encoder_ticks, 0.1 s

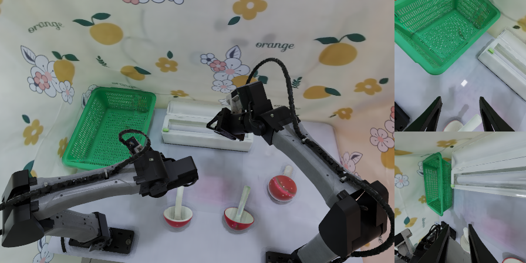R joints 32 98 86 -39 -27 44, 337 -3 219, 23 68 -70, 6 -73 -68, 32. L joints -60 80 64 -75 -39 -106, 202 173 172, 54 34 -77, 67 -73 15, 60. Camera -69 -8 864, 51 7 -86, 14 -99 0
2417,3166,3027,1599,1746,2551,32,1366,2959,2772,1190,1601,842,60

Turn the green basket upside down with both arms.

2445,3244,3088,1657,1686,2603,31,1431,2913,2734,1153,1595,816,60
